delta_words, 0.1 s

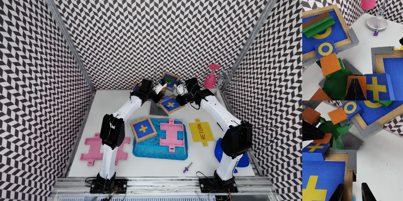R 175 700 574, -32 78 54, 86 -1 51, 28. L 68 710 622, 69 55 48, 56 2 -83, 0. Camera 905, -1 78 63, 100 1 0

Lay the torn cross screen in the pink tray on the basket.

R left 1 up 1 tipaway 0 close 28 L right 1 down 9 near 3 tipnear 2 tipleft 1
